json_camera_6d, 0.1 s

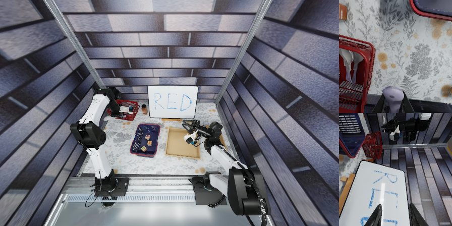R 97 67 649, -87 -38 32, 0 -64 -77, 40. L -369 27 771, 3 57 82, 8 82 -57, 21. Camera 799, 0 -63 -77
{"right": {"position": [0.097, 0.067, 0.649], "rotation": [-0.492, 0.668, -0.558, -0.001, -0.642, -0.767], "gripper": 0.040}, "left": {"position": [-0.369, 0.027, 0.771], "rotation": [0.997, -0.079, 0.020, 0.077, 0.818, -0.571], "gripper": 0.021}}

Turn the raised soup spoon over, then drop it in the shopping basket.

{"right": {"position": [0.097, 0.067, 0.649], "rotation": [-0.492, 0.668, -0.558, -0.001, -0.641, -0.767], "gripper": 0.040}, "left": {"position": [-0.375, 0.040, 0.777], "rotation": [1.000, -0.002, 0.006, 0.005, 0.780, -0.626], "gripper": 0.000}}
